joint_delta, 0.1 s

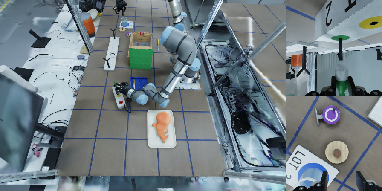R joints 78 -62 75 -106 -90 -136, 704 -390 190, 1 0 -100, 83 56 1, 46. L joints -41 -126 -112 -23 18 -98, 662 546 129, 75 -59 -30, 62 78 0, 21. Camera 455 1131 1014, -2 -48 -87, -100 -1 3

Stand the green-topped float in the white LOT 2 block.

R500500500500500500501 L499496499505501500479
